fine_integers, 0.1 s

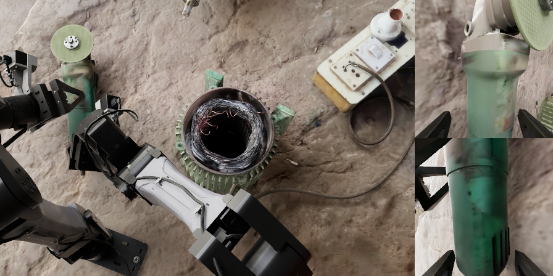R 163 321 35, 5 72 -70, 34 -67 -66, 68. L 241 401 51, 61 -29 -74, 39 -70 59, 79. Camera 44 10 815, 28 11 -95, 35 -94 0
16289,32098,3521,-23208,-3850,-2370,6832,24088,40086,5128,24102,8056,7097,7935

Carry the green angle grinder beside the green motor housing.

16373,30084,8644,-23347,-3798,-2541,6881,22778,42384,10092,23877,7811,7232,8050
